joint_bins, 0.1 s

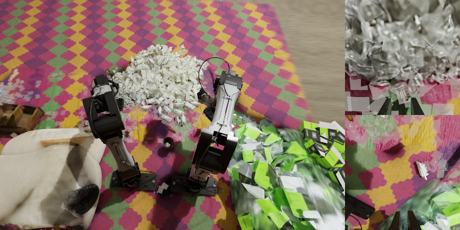R joints -15 86 80 -85 0 -55, 240 -197 173, -1 0 -100, 65 -76 -1, 11. L joints 25 107 67 -36 6 23, 352 279 21, 26 0 -97, 3 -100 1, 25. Camera -179 -30 907, 51 1 -86, 7 -100 2

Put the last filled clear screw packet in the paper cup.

128 128 128 128 128 128 30 128 129 128 128 127 128 69
